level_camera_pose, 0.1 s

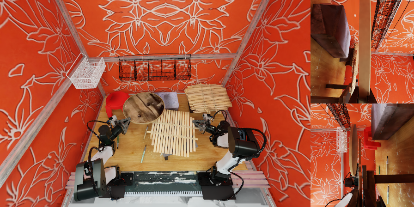R 246 752 477, -87 0 50, -1 100 -2, 7. L -198 704 475, 62 3 79, -1 -100 4, 9. Camera 909, -2 75 66, 100 3 0
R561688369413500550499600498007 L451676369562503579499400504009

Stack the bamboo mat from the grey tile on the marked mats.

R561683370413500549500600499000 L437676377554501584500400501000
